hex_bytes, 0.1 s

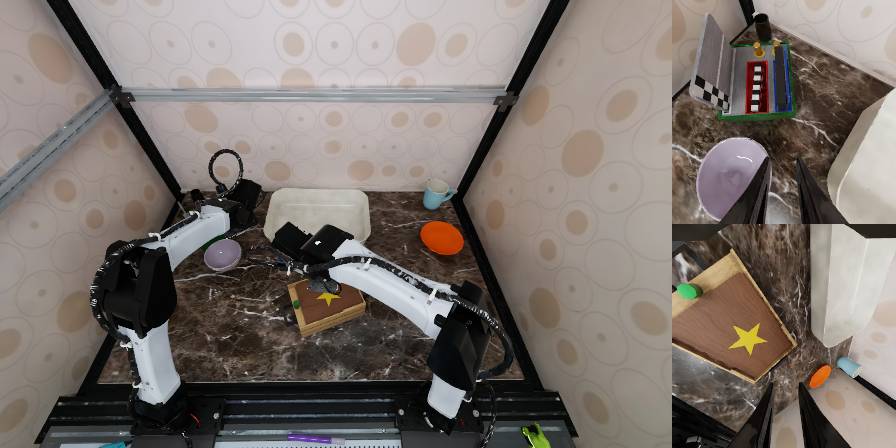R -7 605 345, 13 88 45, 16 -47 87, 26. L -312 664 548, -41 74 53, 81 2 58, 27. Camera 795, 1 77 64, 100 -1 0

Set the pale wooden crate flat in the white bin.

7C080481781482788BB9078A7F477B7F37EA816B87
